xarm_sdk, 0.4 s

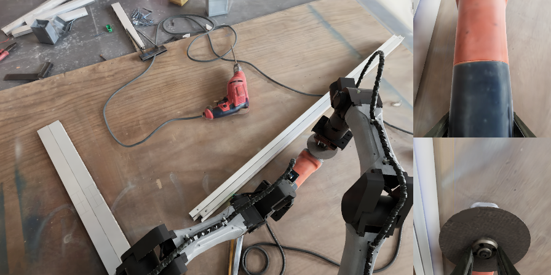R 466 -381 106, 4 -4 -100, -68 -73 0, 28. L 330 -230 43, 46 -51 -73, -74 -67 0, 62. Camera 78 -15 865, 49 0 -87, -3 -100 -2
right.set_servo_cartesian([465.6, -381.1, 105.5, 180.0, -3.1, -42.7])
right.set_gripper_position(251)
left.set_servo_cartesian([330.0, -229.9, 42.7, 179.9, -43.3, -47.8])
left.set_gripper_position(563)

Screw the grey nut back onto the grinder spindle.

right.set_servo_cartesian([467.6, -382.1, 107.5, 181.3, -3.7, -69.5])
right.set_gripper_position(185)
left.set_servo_cartesian([330.1, -229.9, 42.7, 179.9, -43.3, -47.8])
left.set_gripper_position(506)
